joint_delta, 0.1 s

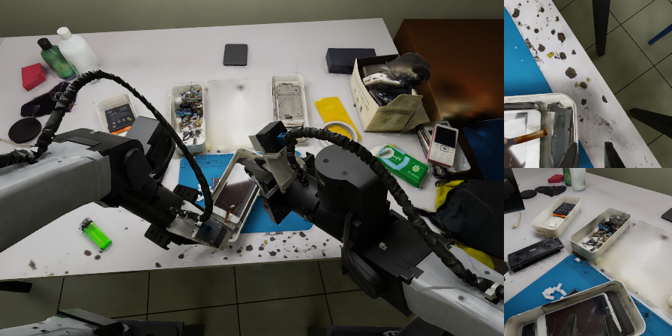R joints 36 66 24 19 -11 -4, 271 2 146, 63 68 -39, 73 -68 -1, 22. L joints -13 84 45 -54 34 106, 179 90 58, -19 -53 -83, -89 44 -8, 21. Camera 52 -3 549, 48 2 -88, 2 -100 -1

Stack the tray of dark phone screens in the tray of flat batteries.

R500500500500500500501 L465524471600500432501
